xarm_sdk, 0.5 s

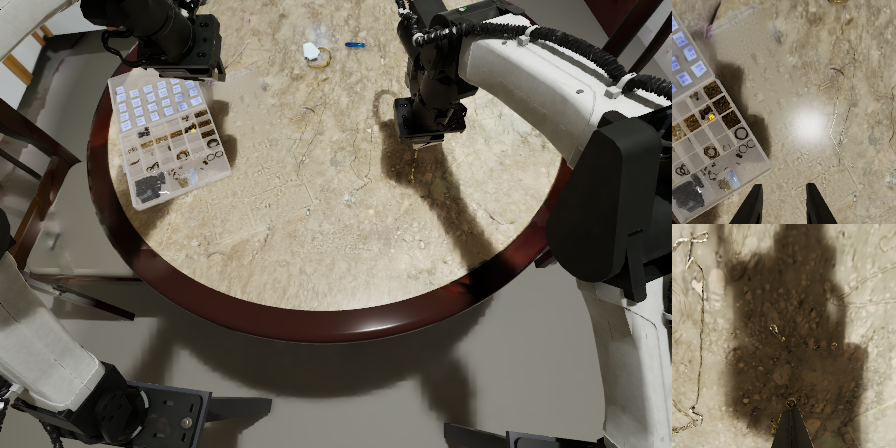R 473 -74 49, 19 8 -98, 22 -97 -4, 1. L 463 250 191, 40 -5 -91, -1 -100 5, 28. Camera 53 -7 549, 44 10 -89, 11 -99 -6
right.set_servo_cartesian([473.1, -74.1, 49.1, -177.6, -11.7, 12.4])
right.set_gripper_position(5)
left.set_servo_cartesian([462.6, 250.2, 191.0, 176.9, -23.9, 0.6])
left.set_gripper_position(258)

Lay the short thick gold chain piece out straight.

right.set_servo_cartesian([469.0, -78.4, 23.4, -178.4, -7.8, 13.8])
right.set_gripper_position(0)
left.set_servo_cartesian([462.5, 250.2, 191.1, 176.9, -23.9, 0.6])
